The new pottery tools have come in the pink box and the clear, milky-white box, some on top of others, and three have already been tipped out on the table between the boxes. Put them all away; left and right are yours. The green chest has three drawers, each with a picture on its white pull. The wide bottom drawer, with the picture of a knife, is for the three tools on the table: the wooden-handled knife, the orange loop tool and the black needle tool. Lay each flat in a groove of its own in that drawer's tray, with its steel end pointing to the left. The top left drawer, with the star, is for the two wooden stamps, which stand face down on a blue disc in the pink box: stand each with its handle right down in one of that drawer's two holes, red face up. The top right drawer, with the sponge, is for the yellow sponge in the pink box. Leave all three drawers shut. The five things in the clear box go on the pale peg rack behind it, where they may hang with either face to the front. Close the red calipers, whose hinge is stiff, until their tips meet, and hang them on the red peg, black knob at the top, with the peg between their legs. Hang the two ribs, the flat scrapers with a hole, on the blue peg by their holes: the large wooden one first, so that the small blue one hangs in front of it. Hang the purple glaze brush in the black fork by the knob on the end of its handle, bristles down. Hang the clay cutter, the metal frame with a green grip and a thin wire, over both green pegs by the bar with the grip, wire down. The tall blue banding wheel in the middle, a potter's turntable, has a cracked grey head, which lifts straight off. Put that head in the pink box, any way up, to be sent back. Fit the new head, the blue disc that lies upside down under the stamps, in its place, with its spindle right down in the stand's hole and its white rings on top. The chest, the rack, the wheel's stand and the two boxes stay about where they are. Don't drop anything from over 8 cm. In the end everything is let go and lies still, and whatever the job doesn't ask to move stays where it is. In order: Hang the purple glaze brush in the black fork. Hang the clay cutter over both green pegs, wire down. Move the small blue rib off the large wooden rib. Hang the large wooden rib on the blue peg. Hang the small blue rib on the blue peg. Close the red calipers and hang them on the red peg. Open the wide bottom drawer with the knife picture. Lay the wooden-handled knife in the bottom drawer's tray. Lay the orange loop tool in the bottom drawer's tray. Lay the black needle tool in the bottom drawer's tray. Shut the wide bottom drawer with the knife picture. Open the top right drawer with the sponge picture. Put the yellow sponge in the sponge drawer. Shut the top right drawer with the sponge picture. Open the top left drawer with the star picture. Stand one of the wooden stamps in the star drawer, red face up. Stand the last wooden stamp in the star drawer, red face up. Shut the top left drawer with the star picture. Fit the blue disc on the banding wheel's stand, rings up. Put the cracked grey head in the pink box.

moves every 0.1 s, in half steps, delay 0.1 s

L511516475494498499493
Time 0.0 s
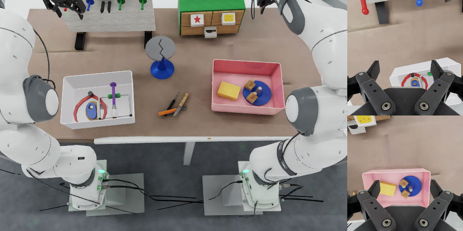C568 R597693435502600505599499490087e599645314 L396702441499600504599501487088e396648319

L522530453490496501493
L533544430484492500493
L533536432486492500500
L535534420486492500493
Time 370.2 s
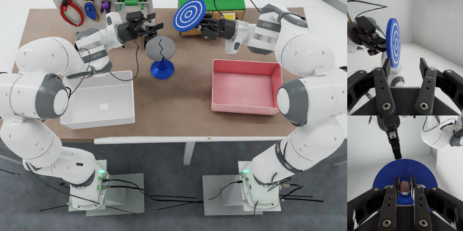C568 R514682418407463492515484402023e596647322 L488681418588453494453412501054e402650325

R506428487515504520490 L560468502
R508426487515504520490 L561464510
R508428487515504520490 L556464517
R506442487512504514490 L549466523496494497500
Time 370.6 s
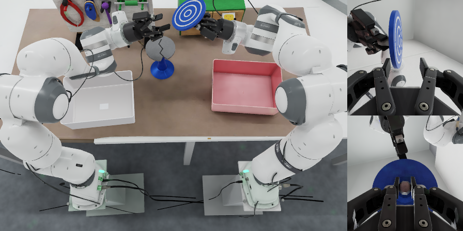C568 R514680418409458492515487402023e595647324 L495678415589455491454411500054e403649323

R502460486507504507490 L535474525497496496500
R500476488 L529476526495496495500
R499488490 L525478527495494495500
R501500494 L526478530495494495500
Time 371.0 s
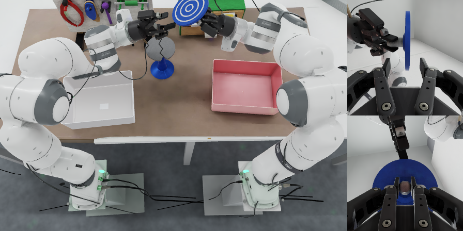C568 R515673417412454490515492401023e595647322 L500676414589455491455411499054e404649322

R500508498 L529478528494494497500
R500510502 L531478526494496497500
R499508504 L531478526493496495500
R497504504 L525478525493496495500
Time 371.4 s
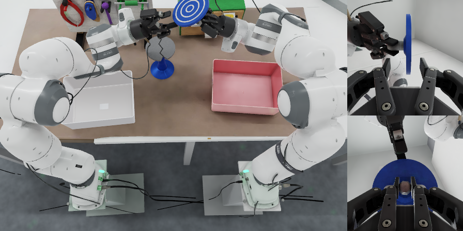C568 R515674416411454491514491401023e596647321 L503674414589455490455411499054e404649322

L519482527493496495500
L514484528493496495500
L512486530493494495500
L512486530493494495500
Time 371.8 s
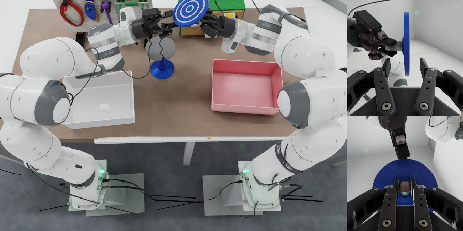C568 R515674416411455492514491401023e596646321 L504674414589455490455411499054e404649322

L512486528492496497500
L511490522492498497500
L508494517494500497500
L502500512
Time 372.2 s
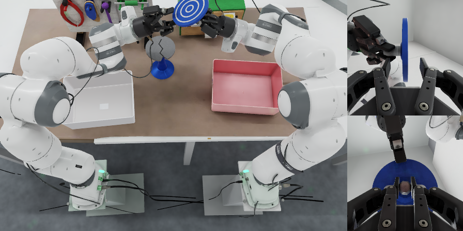C568 R515674416411455492514491401023e596646321 L505672416588454493454411500054e405649322

L501504510
L499506508
L499504504
hold
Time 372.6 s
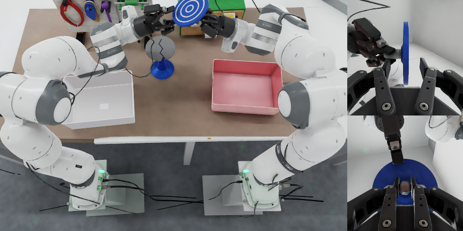C568 R515674416411455492514491401023e596646321 L505672418588453494453412501054e405649323

L496498497
L497496496
L497496496
L497496496
L497498496
L497498496
L497498496
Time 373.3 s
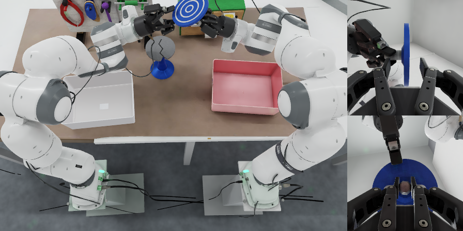C568 R515674416411455492514491401023e596646321 L505672418588453494453412501054e405649323

L499500496
hold
hold
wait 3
L498502498500500500460
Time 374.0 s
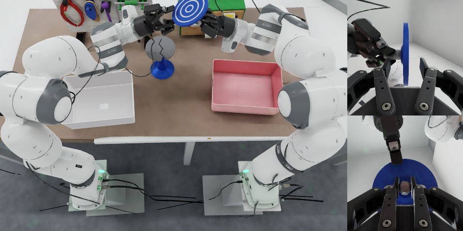C568 R515674416411455492514491401023e596646321 L505672418588453494453412501054e405649323

L498502498500500500460
L498502498500500502460
L498502498500500502464
L498502498500500502480
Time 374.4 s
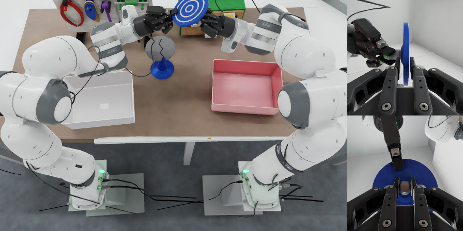C568 R515674416411455492514491401023e596646321 L505672418588453494453412501017e405649323

L498502498500500502487
L501502496500500502490
L501502496500500502490
L501502496500500502490
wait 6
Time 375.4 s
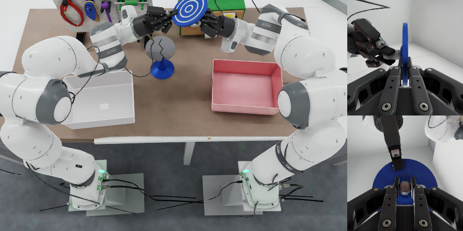C568 R514674416411455492514491401023e596646321 L505672418588453494453412501010e405649323

hold
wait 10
R502500500502500502527
R502500500502500502527
R502500500502500500527
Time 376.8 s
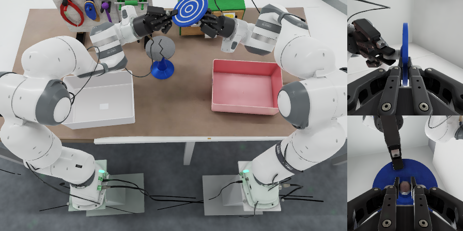C568 R515674417411455492514491401027e596646321 L505672417588454494454411501010e405649323

R500500498502498500520 L500496502
R495504493500498500507 L495488509
R491508491 L492486511
R491510491 L492486511
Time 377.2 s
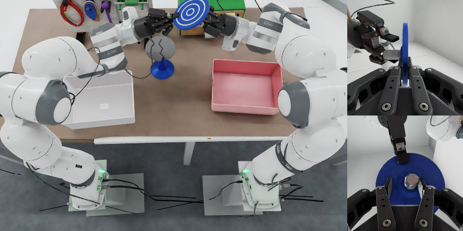C568 R516673418411454492513492401050e596647321 L506674416589455493455411502010e405649323

R491508491 L494488511
R491506491 L494490511
R495502493 L497492510
R499500494 L499494508
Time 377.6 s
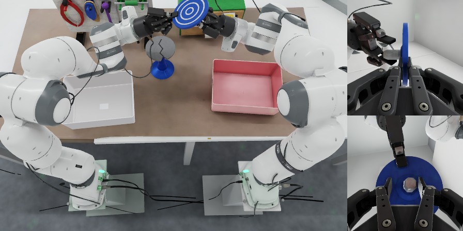C568 R515674417411454491514491401050e596647322 L505673416589455493455411501010e405649322

L499496508
L501498506
L501500504
hold
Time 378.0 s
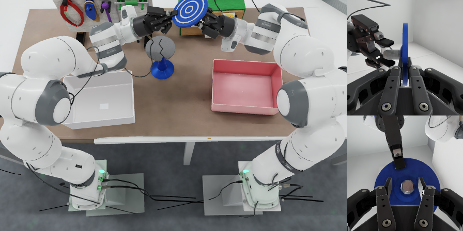C568 R514674417411454491514491401050e595647322 L505672417589454494454411501010e405649322

hold
hold
hold
hold
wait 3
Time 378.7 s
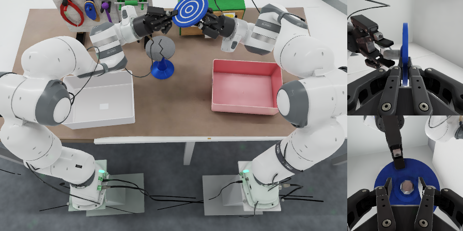C568 R515674417411454491514491401050e596647322 L505672417588454494454411501010e405649322

hold
hold
hold
hold
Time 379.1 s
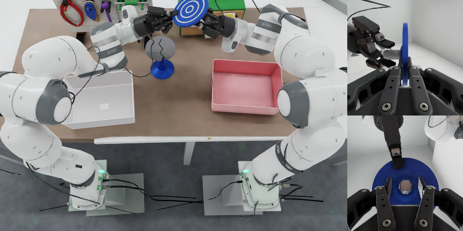C568 R515673416412454491514492401050e596647321 L505672418588453494453412501010e405649323

hold
R498504502
R498504502
R524518505 L472512500501498506490
R549532509 L445526503500498514490
R571542511 L421538502501498522490
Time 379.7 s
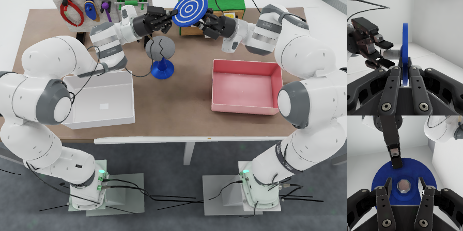C568 R516674416411455491514492401050e596646321 L504672418588453494453412501010e405649323

R561532508 L432536493501500522490
R547534510508500503500 L425536484499500524490
R527538512516500502500 L423536476497502526490
R518544515522500501500 L413540472496502530490
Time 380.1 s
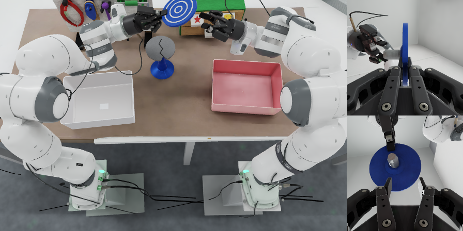C568 R525679417410457493511493401050e598647321 L494677422592460496460408498010e402649323

R512538516518500500500 L429530470495502526490
R507536521520500501500 L425530472495502526490
R503536523526500499500 L423534472494502527490
R499538522531500498500 L415540475494502529490
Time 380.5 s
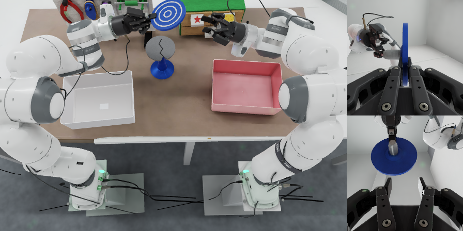C568 R526683417409459492508503400050e597647324 L484682423595469497469405498010e400648320

R501532522524498499500 L431530475495500524490
R499534524524498499500 L426530476493500523490
R499536524528500500500 L425534474493500525490
R497540524532500500500 L413542474494500529490
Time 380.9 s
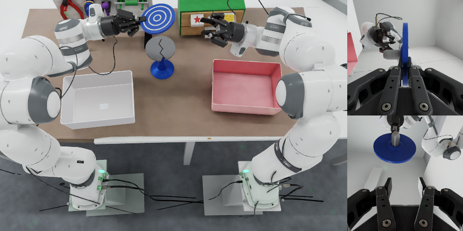C568 R525687418408462489505516401050e596649327 L474687424598479498479402497010e398648319

R499532522524498501500 L431530475495500526490
R497534522524498499500 L427530474493500525490
R497538522526500499500 L425532474493500525490
R497542524533502498500 L414538477494500529490
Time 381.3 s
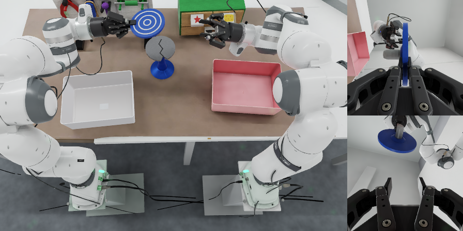C568 R524691419407465487503529404050e595650330 L463692424599489499489401497010e396647317

R497534522524500499500 L430528479493500523490
R495542526531502498500 L455516478494500517490
R492552529537504497500 L479504477494502511490
R490562531545506494500 L493502477495504509490
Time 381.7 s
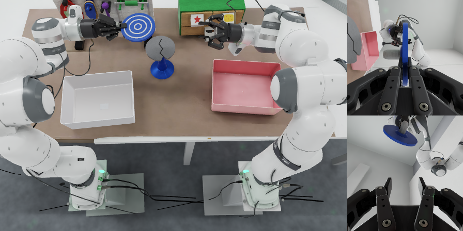C568 R524696419406469484500546411050e594651333 L454696424600496500496400498010e394647316

R487568535549508492500 L495502477495504509490
R485570536551508493500 L495502477495504509490
R483570536551508493500 L494498481495502507490
R481570534551508493500 L494496487
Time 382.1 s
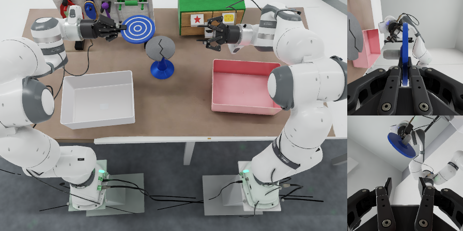C568 R523703422404476484497565424050e594653335 L454696422600499499499400499010e394647316

R479570534551508493500 L497498492
R478570531551506493500 L501504494
R476570531551506493500 L503508496
R476570531552508491500 L504508499
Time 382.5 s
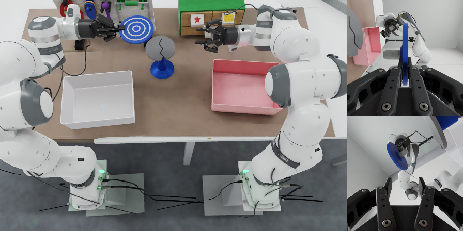C568 R521711424402484485495583445050e592654338 L453695421600500498500400500010e394646314

R476570531552508491500 L502506502
R478570529549508492500 L501502504
R478568529549508492500 L499500506
R474570527547508492500 L499500506
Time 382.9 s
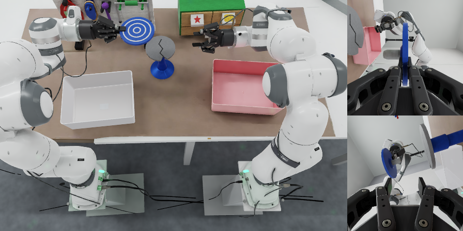C568 R519719427401493488497595470050e591655339 L453696420600500498500400501010e394646313

R471572524545506494500 L499500504
R461568519537504495500
R455564516529504496500
R458552515518504498500
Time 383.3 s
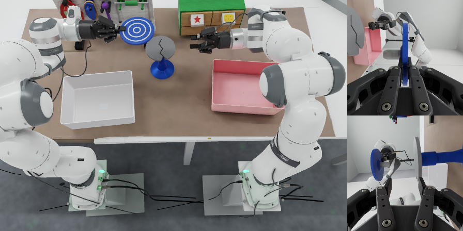C568 R516727429400500491500600493050e589656340 L453696421600500499500400501010e394646313

R458540515510502501500
R460530515503502504500
R461524517499504506500
R463524517499504506500
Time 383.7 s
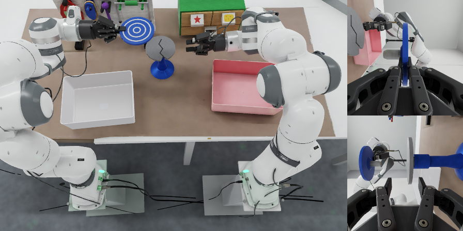C568 R512731428400503491503600500050e587656341 L453696421600500499500400501010e394646313

R465522518497504506500
R465522518497504506500
R467522518497504506500
R467522520497502506500
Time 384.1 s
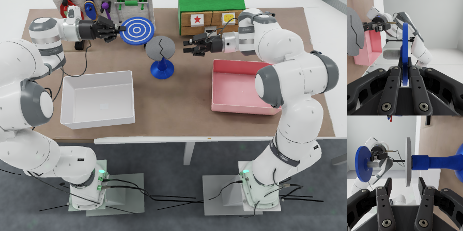C568 R509733428400503491503600501050e586657341 L453696421600500499500400500010e394646313

R473520519497502506500
R477516521497504506500
R481514524497504506500
R481512524497504506500
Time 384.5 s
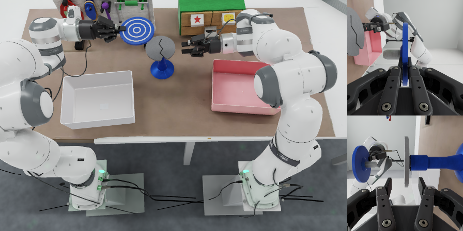C568 R507734427400503491503600501050e586657341 L453696421600500499500400500010e394646313

R483512522497502506500
R483512522497502506500
R484512518
R488510515
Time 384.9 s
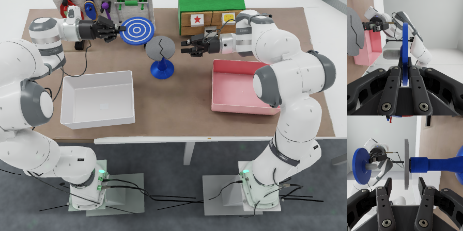C568 R506735429400501492501600500050e585658342 L453696421600500499500400500010e394646313

R493504509
R499498504
R502492498
R505490495
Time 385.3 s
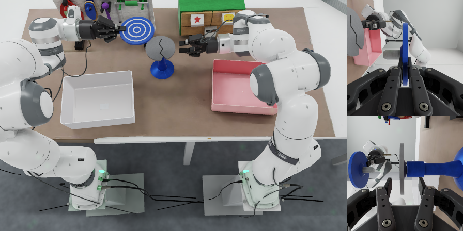C568 R505737431400501492501600500050e584660345 L453696421600500499500400500010e394646313

R505492495
R507494495
R507494495
R506496497
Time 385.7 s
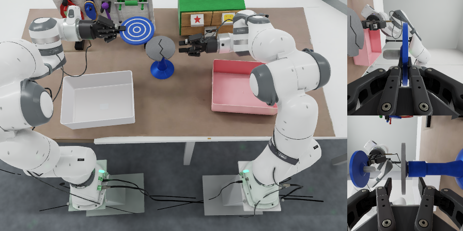C568 R504736431400500492500600500050e584660345 L453696421600500499500400500010e394646313

R504496497
R504498497
R503498496
R503498496
R503498494
R503498494
R501498494
R501498496
R501496496
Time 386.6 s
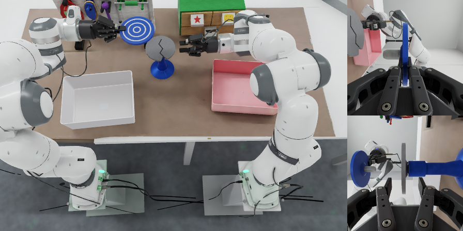C568 R505736431400500492500600499050e584660345 L453696421600500499500400500010e394646313

R501496496
hold
hold
hold
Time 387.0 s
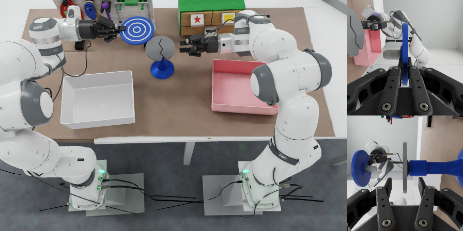C568 R505735430400500492500600500050e584659344 L453696421600500499500400500010e394646313

hold
R500504502
R484502500
R470500496
R468500498
R464502501
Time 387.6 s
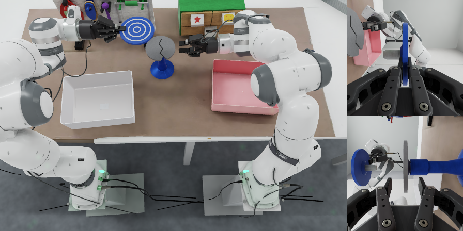C568 R503735429400499491499600499050e584659344 L453696421600500499500400500010e394646313

R465502505
R466500510
R466500512
R472500514
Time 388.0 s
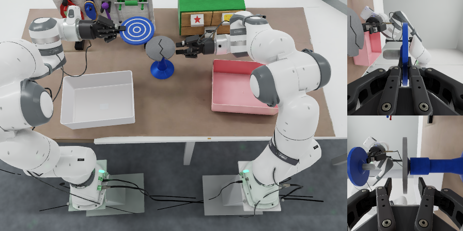C568 R500735427401500490500600499050e583659344 L453696421600500499500400500010e394646313

R472500514
R472500516
R474500517
R474500517
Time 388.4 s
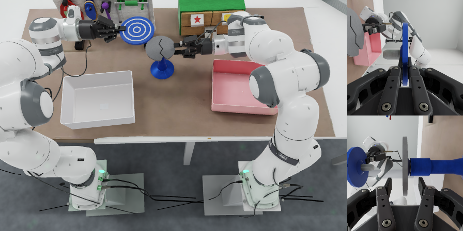C568 R498735427400500490500600499050e583659343 L453696421600500499500400500010e394646313

R474500517
R478500517
R482500518
R484502516
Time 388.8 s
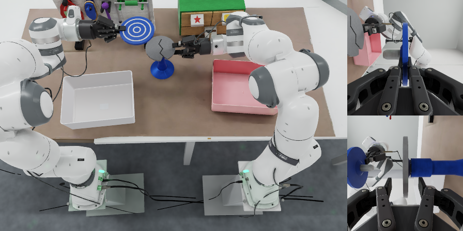C568 R497735427401500490500600500050e582659343 L453696421600500499500400500010e394646313

R485502518
R486502514500504500460
R491502509500502500460
R495504507498502500460
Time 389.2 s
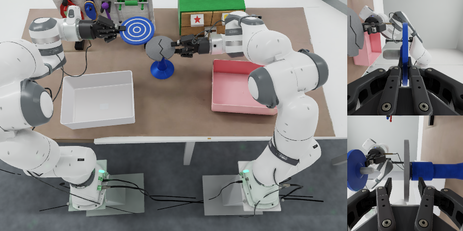C568 R495734428400500492500600500043e582659343 L453696421600500499500400500010e394646313

R499506506498500500465
R501506504498500500480
R501506504500500500490
R501504504500500500490
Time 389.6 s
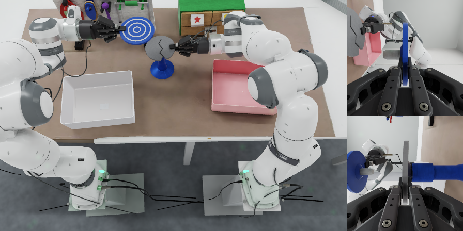C568 R495734429400500492500600500010e582659343 L453696421600500499500400500010e394646313

R501504504500500500490
R501504504
R502504502
R502504502
R502504502
R502504502
R502504502
R502504502
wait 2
